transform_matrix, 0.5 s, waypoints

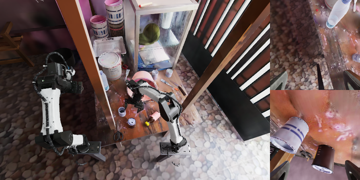R 246 -2 80, -36 31 -88, -7 -95 -30, 94. L 281 348 304, 48 -3 -88, -3 -100 1, 94. Camera -172 -15 973, 56 -1 -83, 1 -100 2
right matrix: 0.931 -0.068 -0.359 0.246 0.049 -0.951 0.306 -0.002 -0.362 -0.303 -0.882 0.080; gripper: 0.094
left matrix: 0.875 -0.033 0.482 0.281 -0.023 -0.999 -0.026 0.348 0.483 0.012 -0.876 0.304; gripper: 0.094

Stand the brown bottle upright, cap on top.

right matrix: 0.931 0.142 -0.337 0.236 0.226 -0.947 0.227 -0.021 -0.287 -0.287 -0.914 0.097
left matrix: 0.875 -0.034 0.483 0.281 -0.024 -0.999 -0.027 0.347 0.483 0.012 -0.875 0.304
